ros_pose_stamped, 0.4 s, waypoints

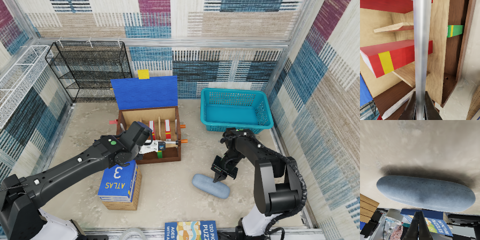R 218 -217 66, -25 38 -89, -52 -83 -21, 0. L 334 98 185, 68 1 -73, -73 3 -68, 10. Camera -115 -61 876, 63 -1 -78, -2 -100 0
right_pose: {position: {x: 0.2178, y: -0.2168, z: 0.0658}, orientation: {x: -0.941, y: 0.245, z: 0.174, w: 0.157}}
right_gripper: {position: 0.0000}
left_pose: {position: {x: 0.3344, y: 0.0981, z: 0.1847}, orientation: {x: -0.648, y: 0.668, z: -0.252, w: 0.266}}
left_gripper: {position: 0.0098}

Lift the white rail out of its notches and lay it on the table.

right_pose: {position: {x: 0.2177, y: -0.2166, z: 0.0656}, orientation: {x: -0.941, y: 0.245, z: 0.174, w: 0.157}}
left_pose: {position: {x: 0.3282, y: 0.0983, z: 0.1812}, orientation: {x: -0.653, y: 0.668, z: -0.243, w: 0.262}}
left_gripper: {position: 0.0000}
